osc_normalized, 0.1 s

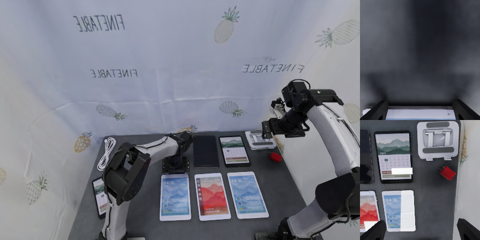R 329 -324 247, 22 0 -98, 0 -100 0, 91. L 302 87 16, -1 2 -100, -2 -100 -2, 82. Camera -76 54 812, 67 0 -74, -3 -100 -3

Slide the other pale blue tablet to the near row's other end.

[0.000, 0.000, 0.000, 0.000, 0.000, 0.000, -1.00, 0.012, 0.005, 0.004, 0.002, 0.005, -0.002, -0.76]
